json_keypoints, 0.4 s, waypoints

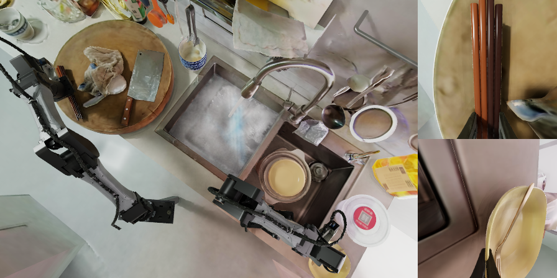R -93 -405 41, -27 -51 -82, -59 -58 56, 2. L 430 564 104, 32 16 -93, 50 -87 2, 26. Camera 101 -3 952, 20 1 -98, 7 -100 0
{"right": {"points": [-60.1, -343.5, 138.9, -86.3, -398.2, 34.7, -99.4, -411.1, 47.2]}, "left": {"points": [391.2, 544.6, 215.6, 441.4, 544.0, 104.3, 418.6, 583.6, 103.1]}}

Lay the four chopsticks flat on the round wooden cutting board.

{"right": {"points": [-60.1, -347.1, 128.2, -83.1, -409.5, 27.8, -94.5, -421.0, 39.5]}, "left": {"points": [396.4, 552.9, 194.2, 441.1, 557.5, 81.2, 420.3, 590.7, 81.1]}}
